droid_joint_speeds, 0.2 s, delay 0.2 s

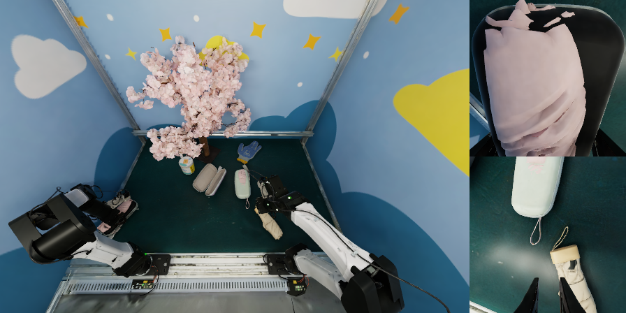R joints 28 63 41 -42 -6 13, 223 -188 110, 33 25 -91, 24 -96 -18, 22. L joints 48 96 54 -46 1 74, 189 503 29, 4 -1 -100, -43 -90 0, 83. Camera -52 -54 803, 63 -2 -78, -1 -100 2

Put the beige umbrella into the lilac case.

[-0.01, 0.02, 0.03, -0.02, -0.01, -0.02, 0.84, 0.00, 0.00, 0.00, 0.00, 0.00, 0.00, 0.54]
